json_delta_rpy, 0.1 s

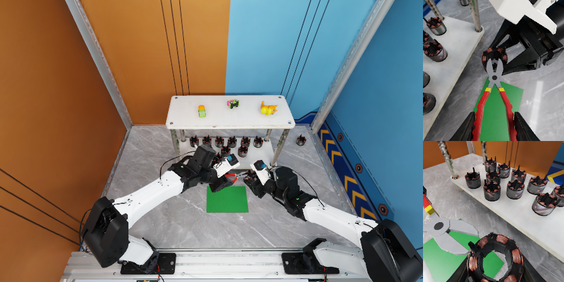R 297 -98 137, 65 62 -44, 69 -72 0, 49. L 264 0 186, 26 -71 -66, -94 -35 0, 46. Camera -133 65 874, 66 0 -76, 0 -100 0

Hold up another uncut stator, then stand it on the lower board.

{"right": {"position": {"x": 0.1, "y": 0.1, "z": -0.3}, "rotation": {"roll": 0.0, "pitch": 0.2, "yaw": 0.0}, "grip": 0.07}, "left": {"grip": 0.47}}
